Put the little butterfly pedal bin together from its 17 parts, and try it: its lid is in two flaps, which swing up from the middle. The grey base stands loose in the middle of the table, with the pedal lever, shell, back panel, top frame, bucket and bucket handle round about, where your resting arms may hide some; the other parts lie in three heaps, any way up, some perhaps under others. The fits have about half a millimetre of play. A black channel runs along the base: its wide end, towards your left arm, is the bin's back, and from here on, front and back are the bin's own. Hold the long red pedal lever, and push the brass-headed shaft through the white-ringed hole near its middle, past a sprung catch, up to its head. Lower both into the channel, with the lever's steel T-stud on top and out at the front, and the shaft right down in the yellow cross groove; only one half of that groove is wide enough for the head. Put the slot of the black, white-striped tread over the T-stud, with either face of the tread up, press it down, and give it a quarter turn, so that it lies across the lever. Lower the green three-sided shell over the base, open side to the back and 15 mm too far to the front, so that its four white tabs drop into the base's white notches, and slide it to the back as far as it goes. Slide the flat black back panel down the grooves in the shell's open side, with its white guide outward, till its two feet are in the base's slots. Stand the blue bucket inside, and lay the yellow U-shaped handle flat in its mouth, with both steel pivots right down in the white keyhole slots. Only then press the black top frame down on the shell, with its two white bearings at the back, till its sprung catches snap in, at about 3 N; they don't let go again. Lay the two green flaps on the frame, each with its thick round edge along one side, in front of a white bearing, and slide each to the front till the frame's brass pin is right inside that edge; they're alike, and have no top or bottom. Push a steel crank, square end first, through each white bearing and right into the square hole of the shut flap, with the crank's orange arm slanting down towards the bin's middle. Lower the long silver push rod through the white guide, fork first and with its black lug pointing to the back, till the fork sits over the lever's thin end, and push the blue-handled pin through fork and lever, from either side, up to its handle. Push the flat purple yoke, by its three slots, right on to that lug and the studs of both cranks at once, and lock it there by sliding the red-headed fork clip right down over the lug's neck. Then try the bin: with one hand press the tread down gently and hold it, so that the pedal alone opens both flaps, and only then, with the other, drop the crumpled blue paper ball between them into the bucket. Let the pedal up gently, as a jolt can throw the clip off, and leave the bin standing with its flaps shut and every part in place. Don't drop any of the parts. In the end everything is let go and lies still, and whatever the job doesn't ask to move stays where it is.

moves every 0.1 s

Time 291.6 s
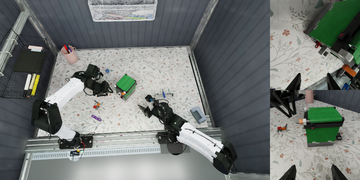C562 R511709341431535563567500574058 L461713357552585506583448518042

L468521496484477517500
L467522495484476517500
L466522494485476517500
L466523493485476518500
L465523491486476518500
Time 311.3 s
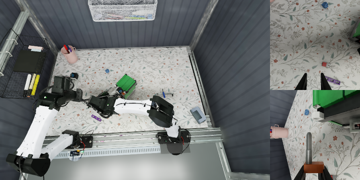C562 R456709355480562576556571457027 L422692348509583555599500484022

R510510502500503495504
R508508502501502496500
R507506501501502496500
R505503501501501497490
R503500501
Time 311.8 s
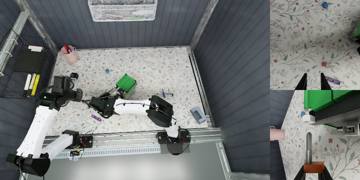C562 R458711355484563576557569456027 L422692348509583555599500484022

R501498501501500499504
R500498501
R500498500501500500490
hold
R499499500500500500504
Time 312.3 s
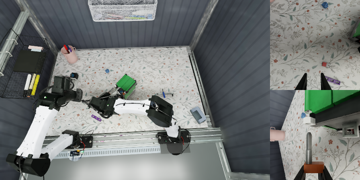C562 R458711355485562577557569456027 L422692348509583555599500484022

hold
hold
R499499500500500501490
hold
R500498502500500500504
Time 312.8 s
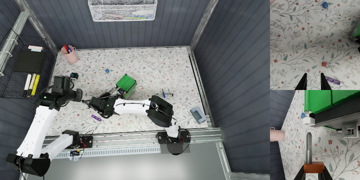C562 R459711355485562577557569456027 L422692348509583555599500484022

R502498503
R504498505499501500500
R505498506499501500490
R504497504
R502497502499500500504
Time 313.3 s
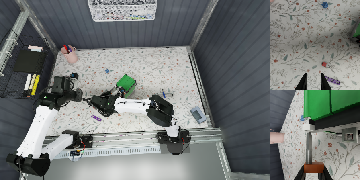C562 R460711357487562577557568455027 L422692348509583555599500484022

R500497500
R500497499
R499496499500499501490
R499496500
R499496500500499501504
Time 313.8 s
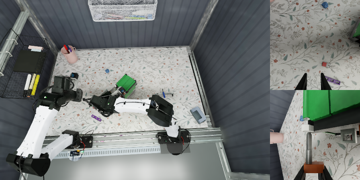C562 R460712357487562577558568455027 L422692348509583555599500484022

R499496500
R499497500
R499497499500500502490
R499497500
R499497500500500502504
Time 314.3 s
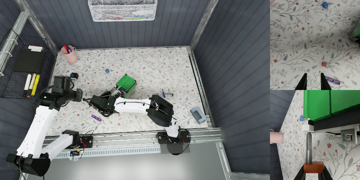C562 R460712357487562577558568455027 L422692348509583555599500484022

R499497500
R499497499
R499497499500500501490
hold
R500500499499500501504
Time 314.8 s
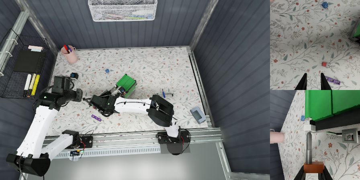C562 R460711357486562577558568455027 L422692348509583555599500484022

hold
hold
R500500500500500500490
hold
R501501500500500500504
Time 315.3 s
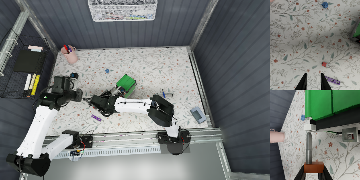C562 R460711357486563577557569455027 L422692348509583555599500484022

R501501502
R503501503
R504501504501500499490
R505501504
R503501502501499498504
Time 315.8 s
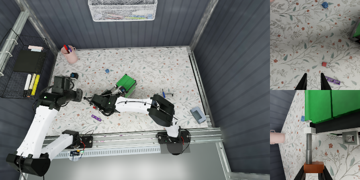C562 R461711358486562577556569454027 L422692348509583555599500484022

R502501502
hold
R502501501501499499490
hold
R502501501501500499504
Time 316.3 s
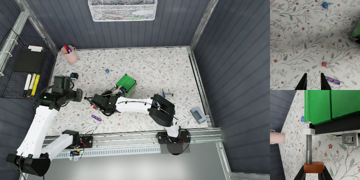C562 R461711358485562577557569455026 L422692348509583555599500484022

hold
hold
R500500501501500499490
R503500503501500499508
R505500506
